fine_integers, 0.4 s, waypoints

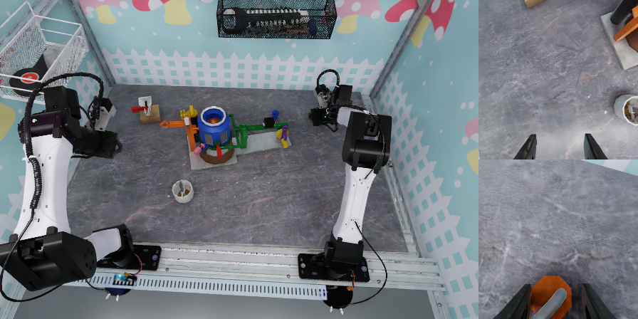R 592 -312 17, 66 25 -71, 36 -93 1, 44. L 238 337 228, 49 -7 -87, -13 -99 1, 40. Camera -198 -32 845, 56 2 -83, 5 -100 1
59233,-31224,1677,-27403,-5211,-11261,4370,23762,33668,22842,29944,-1992,7863,3977

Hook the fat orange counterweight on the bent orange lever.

59273,-31032,1505,-27512,-5387,-11277,4492,23776,33675,22845,29945,-1999,7862,4090
